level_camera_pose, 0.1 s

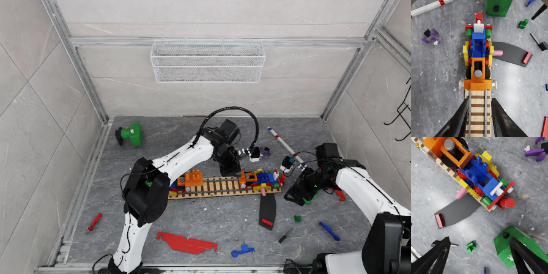R 330 777 398, -33 92 23, 68 6 73, 91. L 125 754 462, 50 86 4, 8 0 -100, 36. Camera 888, 1 77 64, 100 -1 0
R582694350467592523568506573091 L531688365550586504508500400036

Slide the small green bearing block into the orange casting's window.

R584696346475593527582506557091 L531687366552586504508500400035
